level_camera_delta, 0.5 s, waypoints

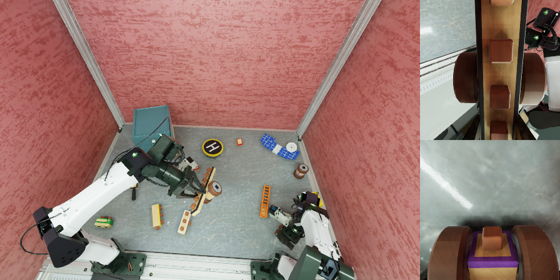R 337 860 201, 1 100 0, 72 0 70, 93. L -31 595 261, 78 57 -26, 62 -77 16, 31. Camera 896, 1 77 64, 100 -1 0

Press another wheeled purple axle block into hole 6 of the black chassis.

R499500501500500501440 L500500500500500500469
